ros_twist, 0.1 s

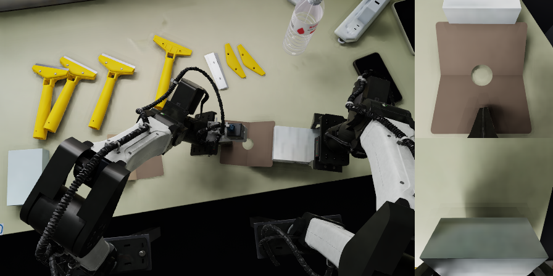R 204 -286 46, 3 18 -98, -98 19 0, 79. L 243 -84 16, -16 -72 -67, -98 20 1, 0. Camera 92 -19 796, 21 -2 -98, -10 -100 0

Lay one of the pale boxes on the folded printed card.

right_twist: {linear: {x: 0.018, y: 0.132, z: 0.037}, angular: {x: -0.16, y: 0.07, z: 0.08}}
right_gripper: {position: 0.068}
left_twist: {linear: {x: 0.003, y: 0.007, z: -0.003}, angular: {x: -0.02, y: -0.01, z: -0.02}}
left_gripper: {position: 0.000}
